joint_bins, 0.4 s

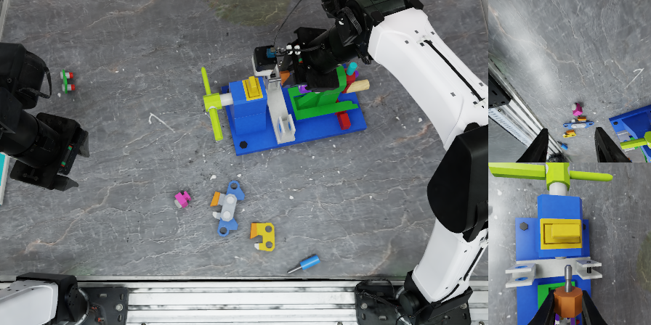R joints 21 114 98 -58 -25 -79, 392 -83 144, 10 49 -87, 96 17 20, 25. L joints -5 76 69 -84 9 -78, 211 264 174, 0 -16 -99, 96 -28 4, 47. Camera 3 6 815, 32 -1 -95, -1 -100 1

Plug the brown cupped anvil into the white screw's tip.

126 128 110 145 128 126 0 128 128 128 128 128 128 128
